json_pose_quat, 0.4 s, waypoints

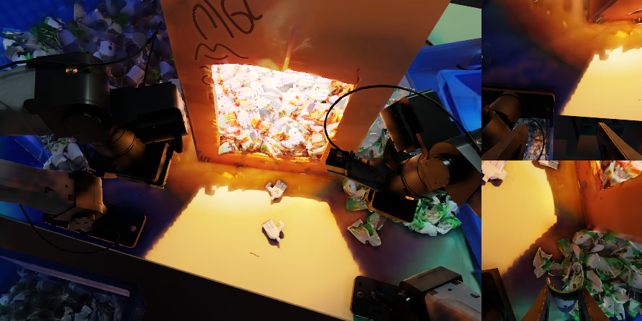R 156 -193 137, 16 14 -98, 98 -10 15, 29. L 72 195 162, 6 -1 -100, 9 -100 1, 68. Camera -113 -30 717, 41 12 -90, 27 -96 0
{"right": {"position": [0.156, -0.193, 0.137], "rotation": [0.003, 0.735, 0.669, 0.108], "gripper": 0.029}, "left": {"position": [0.072, 0.195, 0.162], "rotation": [0.004, 0.998, 0.045, 0.032], "gripper": 0.068}}

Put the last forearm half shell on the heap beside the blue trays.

{"right": {"position": [0.205, -0.274, 0.143], "rotation": [-0.039, 0.847, 0.519, 0.107], "gripper": 0.024}, "left": {"position": [0.060, 0.080, 0.178], "rotation": [-0.006, 0.984, 0.179, 0.023], "gripper": 0.069}}
